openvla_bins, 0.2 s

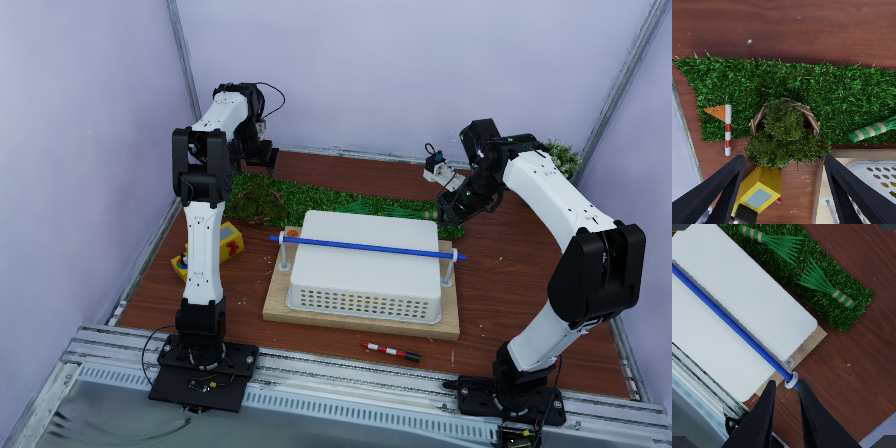R 234 -11 961, -26 44 86, 81 -39 44, 26. L -209 -135 1190, 3 58 82, 99 7 -9, 84. Camera 882, 1 -71 -71

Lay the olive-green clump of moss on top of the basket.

163 126 125 133 162 160 72 128 128 128 128 129 128 230
